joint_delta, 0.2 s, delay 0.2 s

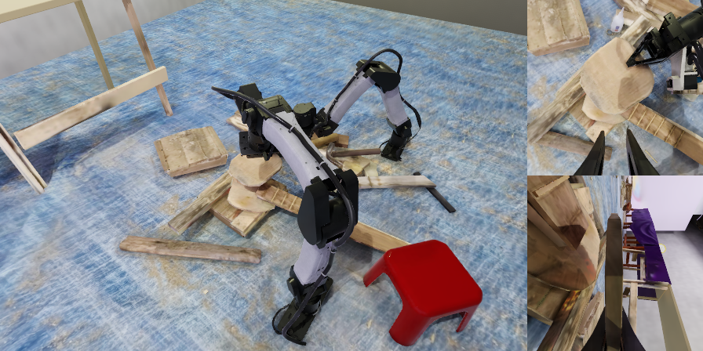R joints 50 122 70 41 -19 -92, 334 88 149, 35 92 -16, 8 15 99, 8. L joints -30 85 93 -70 11 18, 285 206 265, 32 -38 -87, -76 -65 1, 21. Camera -99 756 844, 39 -59 -70, -83 -55 0

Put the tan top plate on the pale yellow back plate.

R495601626455377462492 L500500500500500500501
